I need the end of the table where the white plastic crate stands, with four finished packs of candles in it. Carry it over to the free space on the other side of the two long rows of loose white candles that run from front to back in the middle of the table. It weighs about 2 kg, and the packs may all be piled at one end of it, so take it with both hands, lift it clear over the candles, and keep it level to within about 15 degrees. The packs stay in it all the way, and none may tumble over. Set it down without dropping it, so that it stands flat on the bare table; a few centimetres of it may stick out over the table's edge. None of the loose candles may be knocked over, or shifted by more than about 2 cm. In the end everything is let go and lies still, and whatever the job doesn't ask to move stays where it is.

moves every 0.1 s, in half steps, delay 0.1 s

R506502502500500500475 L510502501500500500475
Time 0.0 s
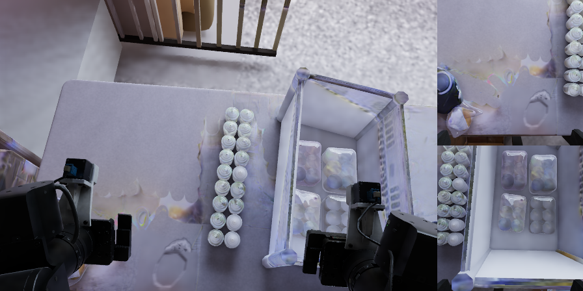C568 R549644265506587548600497492095 L451646273504589546600499494095

R512502503502500500475 L520502505502500500475
R525506511504500502486 L547504511504500500486
R537510516 L569506518506500498500
R529512516 L557500517508498498500
R527514520504494504500 L555496519510494497500
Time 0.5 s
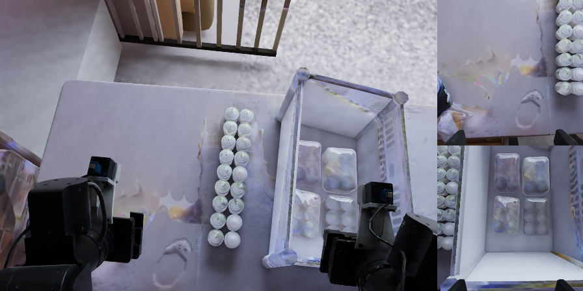C568 R555644266508587549599497489070 L462648274508589545599498488071

R529514522506494504500 L557496521512490499500
R535514522506494504500 L570498524514492499500
R538514526508494504500 L576500526514492497500
R538514528508492504500 L572500530514490497500
R538514526508494506500 L572500532512490497500
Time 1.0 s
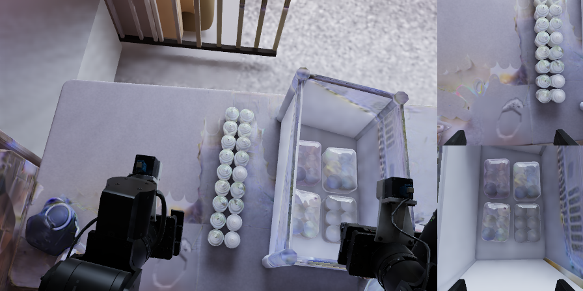C568 R563646269508585552599498488070 L477649276509587549599498486071

R538512526508492506500 L574506536510490497500
R538514526508492506500 L576506536510490497500
R536512526508492504500 L576500536514490497500
R536510528510494503500 L578494536516490497500
R538510528510494503500 L578490537518490495500
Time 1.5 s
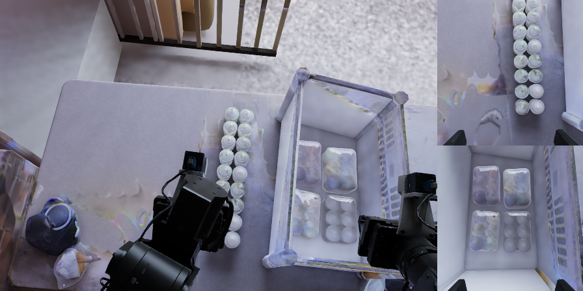C568 R572649273507584554599500487070 L494653280509586550599498485071

R540510526510494503500 L578486539518490495500
R540510526510494503500 L580486539518490495500
R540508528510494503500 L582486539516492495500
R540504528512494503500 L580486537516492495500
R542502528512494503500 L580488537516492495500
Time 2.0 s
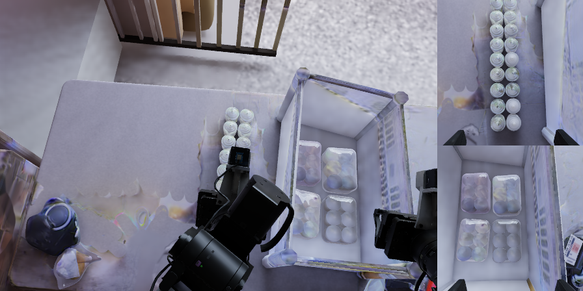C568 R581653276506583556599502487070 L511655284510583554599498485071

R544496529514494501500 L582490535516494495500
R542492530514494501500 L582490533516494495500
R536492528514494501500 L576490532516494495500
R531494524512494501500 L564488530514494495500
R525494521512494501500 L552488527512494495500
